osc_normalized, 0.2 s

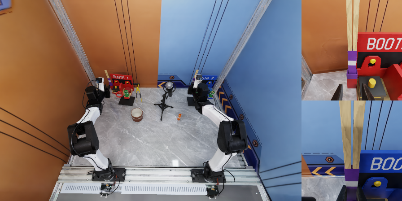R 548 -259 261, 99 -3 -17, -3 -100 1, 14. L 522 370 254, 98 -14 -17, -14 -99 0, 27. Camera -122 41 892, 63 1 -78, 1 -100 -1

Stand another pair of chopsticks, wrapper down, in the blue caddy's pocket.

[0.001, 0.000, -0.030, 0.000, 0.000, 0.000, 0.85, 0.000, 0.000, 0.000, 0.000, 0.000, 0.000, 0.43]
